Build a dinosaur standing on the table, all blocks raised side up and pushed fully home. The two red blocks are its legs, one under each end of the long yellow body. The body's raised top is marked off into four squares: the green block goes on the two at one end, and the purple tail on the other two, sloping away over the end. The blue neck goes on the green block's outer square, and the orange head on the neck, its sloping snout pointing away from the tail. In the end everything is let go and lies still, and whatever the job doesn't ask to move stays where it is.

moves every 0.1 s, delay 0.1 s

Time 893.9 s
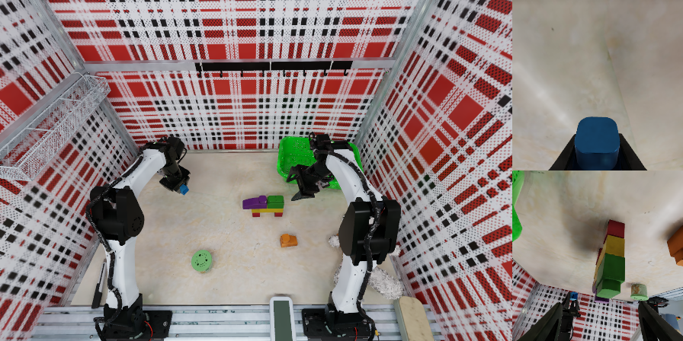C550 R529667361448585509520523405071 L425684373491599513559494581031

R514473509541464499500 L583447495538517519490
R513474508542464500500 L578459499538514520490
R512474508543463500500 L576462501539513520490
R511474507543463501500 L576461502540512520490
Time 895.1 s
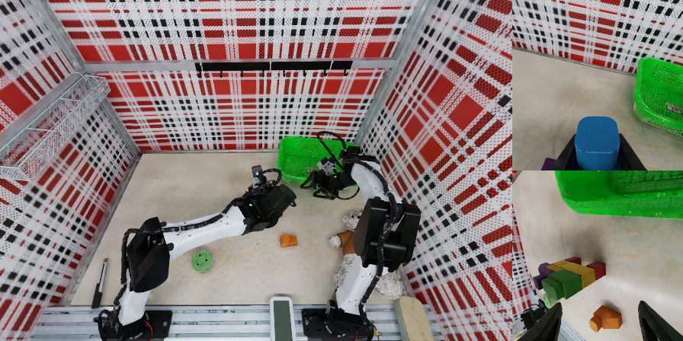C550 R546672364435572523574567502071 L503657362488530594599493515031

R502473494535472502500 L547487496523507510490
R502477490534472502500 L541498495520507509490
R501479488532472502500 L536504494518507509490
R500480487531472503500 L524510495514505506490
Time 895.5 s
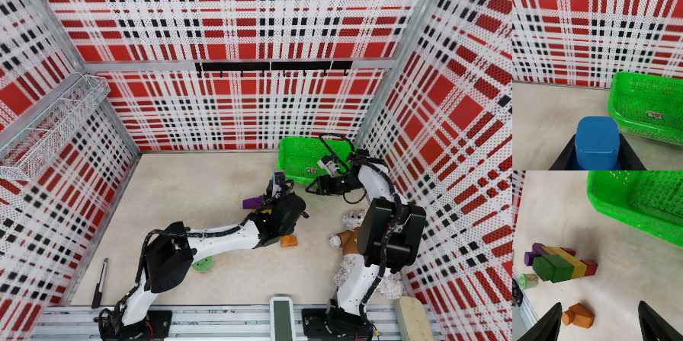C550 R550671363430567524571560538071 L517656362494510599600502506031

R499482487530473503500 L515514496512504503490
R499484487529473503500 L507514497508503500490
R498484487529474503500 L505514497506502498490
R498484485530473504500 L505509497504502498490
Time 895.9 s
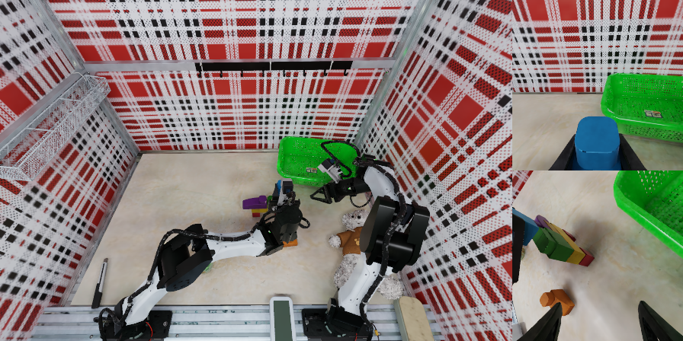C550 R553672359426564521558546568071 L520661362497501600600508503031

R498483484531472504500 L504505497503502498490
R497482482531472504500 L504505497502502498490
R496481483532472503500 L504505496502502499490
R494479486529476504500 L504506496
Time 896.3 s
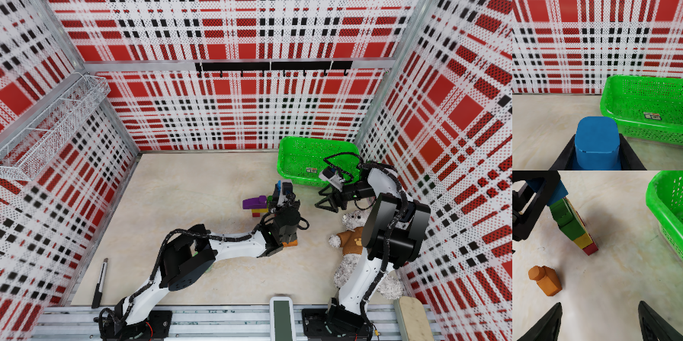C550 R555675354422560514536526589071 L521661363497499600600506504031

R493479489525480504500 L504507497
R493483493518487505500 L504507497
R493486496513492505500 L504505497
R494485498509496506500 L503502498
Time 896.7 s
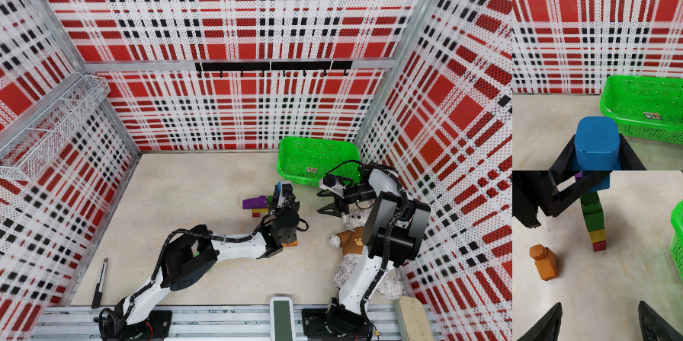C550 R555676351420559509516507598071 L521663362497498600600506503031

R494484498506499506500 L502499499
R494483498504501507500
R494482498502502507500
R494481499502502507500
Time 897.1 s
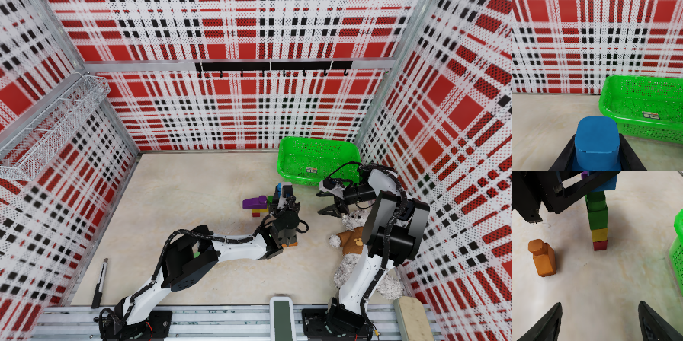C550 R555677351420559508512503599071 L521663362497497600600506503031

R494481499502502507500
R495483499501502506500
R496485499501502504500
R497488499
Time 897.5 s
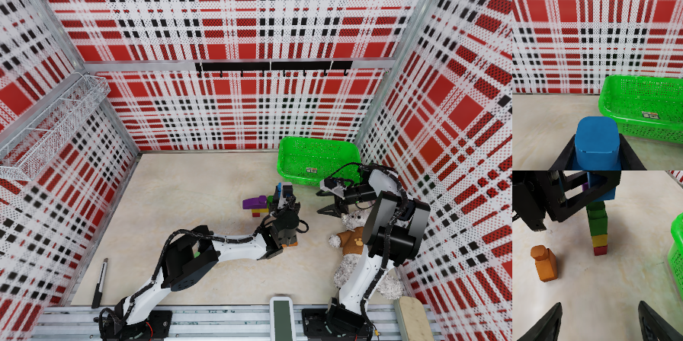C550 R554675351417555509513503599071 L521663362498497600600506503031

R499490500
R500492500
R500495500
R501498501
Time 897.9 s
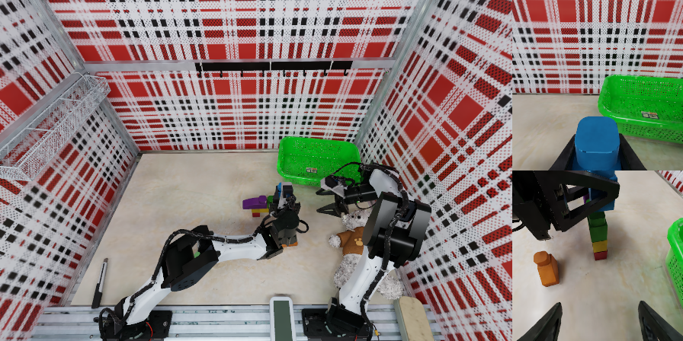C550 R553672351416553510514503599071 L521663362498497600600506502031

hold
hold
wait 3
L499501498500500498490
L498503495500500496490
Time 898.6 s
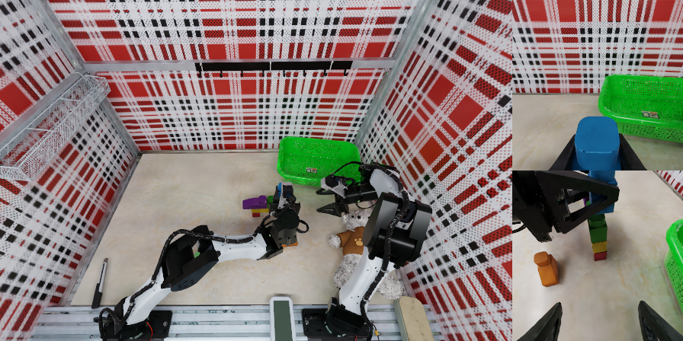C550 R553672351416554511514502599071 L521663362498497600600506502031

L497504493500500495490
L497502492501500494490
L498499494501499493490
L499498495502499493490
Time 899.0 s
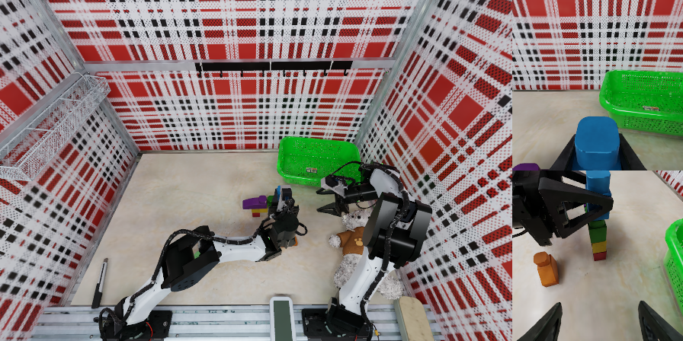C550 R553672351416554511514502599071 L521667361498499600600507502031

L499496497502499494490
L499497498501499495490
L499499498501499496490
L499499498501499497490
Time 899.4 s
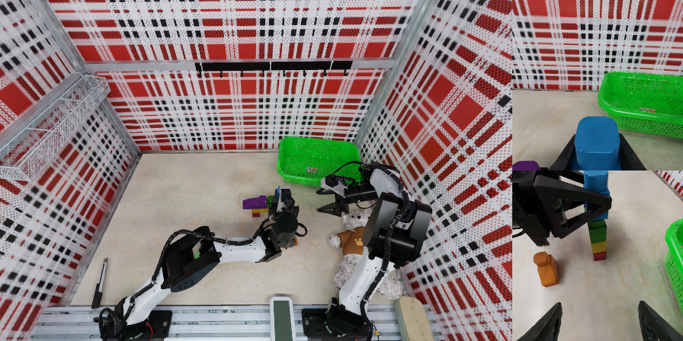C550 R553672351416554511514502599071 L521666360499498600600503501031

L499499498
L499499498
L499500498
L499500498
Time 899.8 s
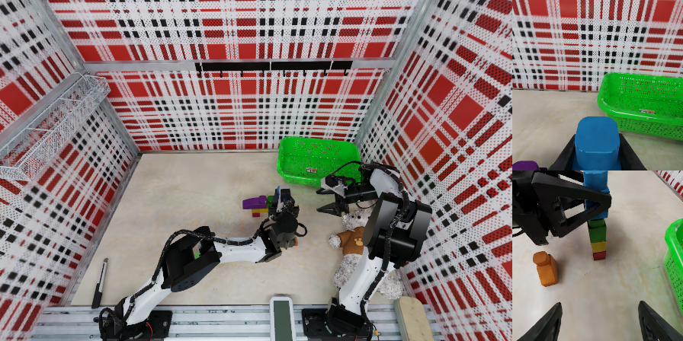C550 R553672351416554511514502599071 L521666360499497600600502502031

L499501498
hold
hold
hold
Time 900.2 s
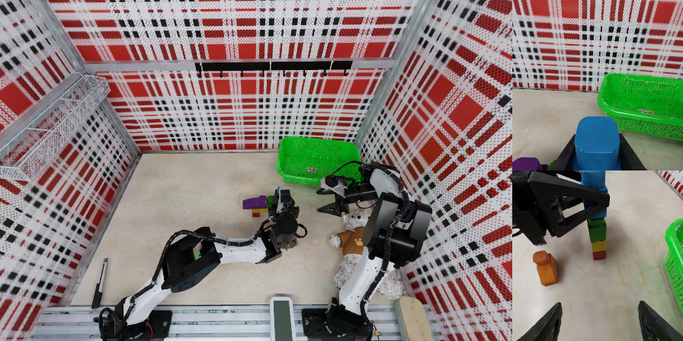C550 R553672351417554511514502599071 L521666360498497600600501502031

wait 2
L500501501
L500502501
L500504501
L500504500
L500504501
L500504501501500499490
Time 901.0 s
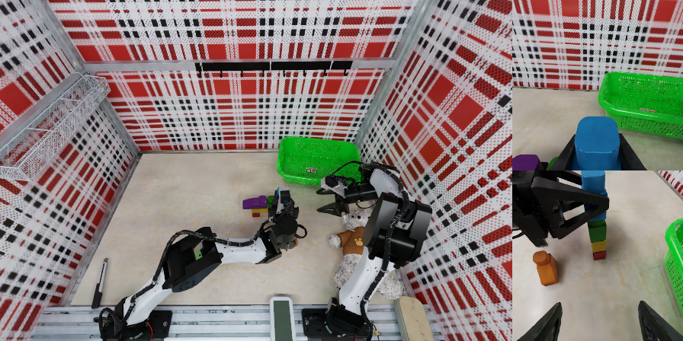C550 R553672351417554511514502599071 L521667359498497600600501502031

L500506501
L500507501
L500505501
L500504501
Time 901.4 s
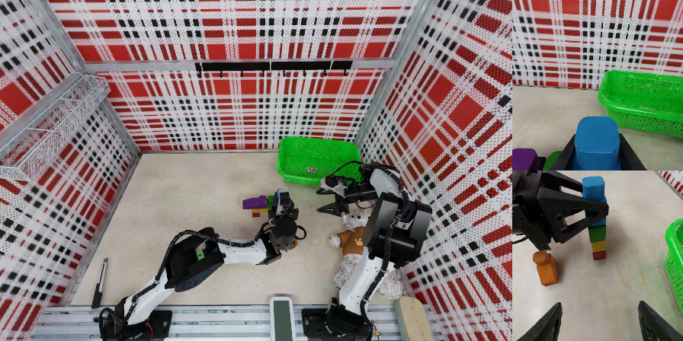C550 R553672351417554511514502599071 L521670360498497600600500502031

L499504501
L499504501
L500504501
L500503501
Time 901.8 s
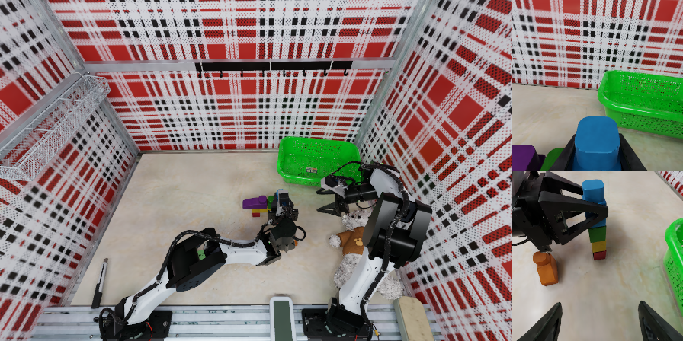C550 R553672351417554511514502599071 L521670360498496600600498502031

L500504501499500503490
L500504501499500503490
L500504501499500503490
L500504501499500503490
L500503501499500503490
L500503501499500503490
L500503501499500503490
L500503501
L500503501
L500503500
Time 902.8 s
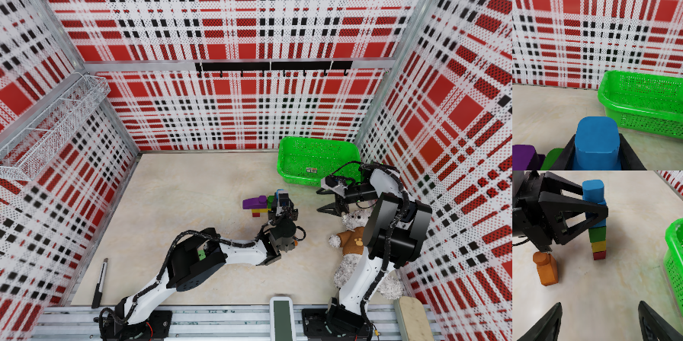C550 R553672351417554511514502599071 L521670360498496600600499502031

L500503500
L500502500500500502514
L500501500500500502510
L500500500500500501509
hold
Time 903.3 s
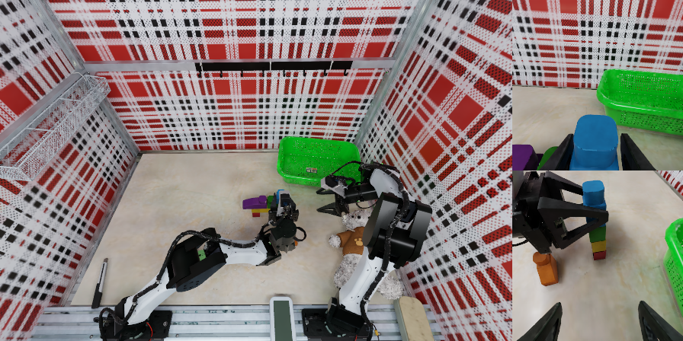C550 R553672351417554511514502599071 L521671359499496600600502501041

L498487499502499496500
L497476499503499494500
L496472499503499493500
L496468499503499492500
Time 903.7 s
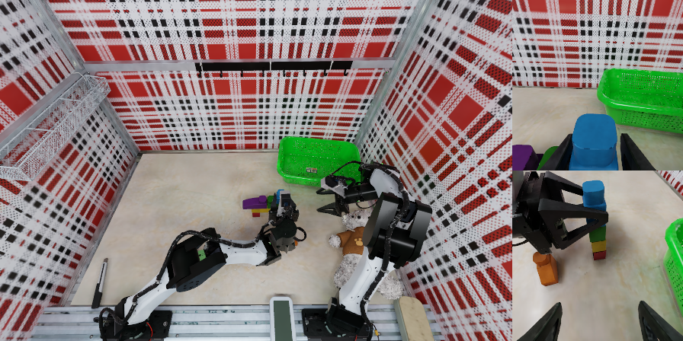C550 R553672351417554511514502599071 L521671359499496600600503501041

L496467497503499492530
L496467495503499491530
L495466494504499490517
L495463494504499489500
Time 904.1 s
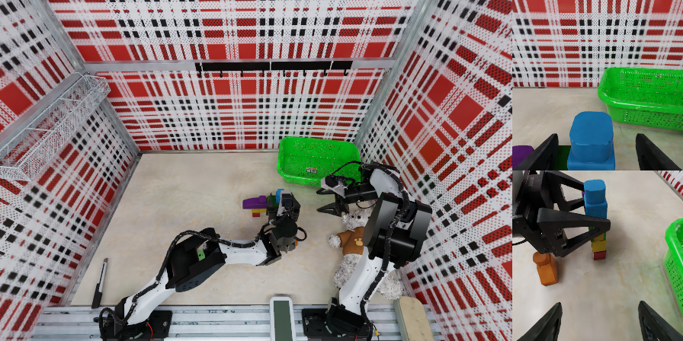C550 R553672351417554511514502599071 L521671359499497600600506502070

L495462490504499489500
L496461486505499488500
L497458479505500488500
L497455475505500487500
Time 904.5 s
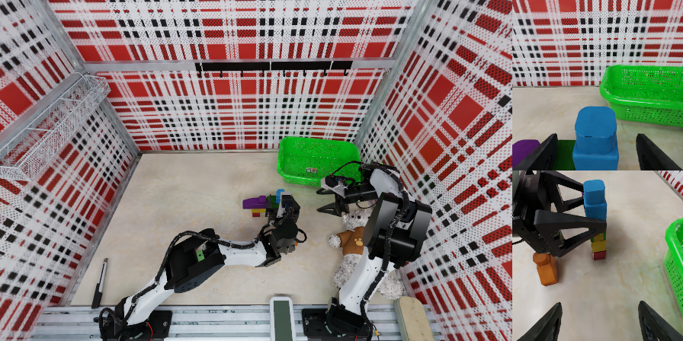C550 R553672351417554511514502599071 L521672357498498600600508502070

L496451471505500486500
L495447469505499485500
L494450470504502486500
L493455471503506487500
